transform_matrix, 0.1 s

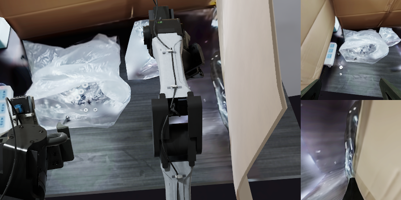R 471 -302 102, -1 -61 -79, 0 -79 61, 0. L 278 93 305, 83 1 -56, 0 -100 -3, 92. Camera -93 -66 1059, 47 -8 -88, -18 -98 0
right matrix: 1.000 0.004 -0.007 0.471 -0.001 -0.791 -0.612 -0.302 -0.008 0.612 -0.791 0.102; gripper: 0.000
left matrix: 0.560 -0.005 0.829 0.278 -0.027 -1.000 0.012 0.093 0.828 -0.029 -0.559 0.305; gripper: 0.092

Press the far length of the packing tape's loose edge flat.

right matrix: 1.000 0.009 -0.013 0.471 -0.001 -0.791 -0.612 -0.302 -0.016 0.612 -0.791 0.101; gripper: 0.042
left matrix: 0.559 -0.005 0.829 0.278 -0.027 -1.000 0.012 0.093 0.829 -0.029 -0.559 0.305
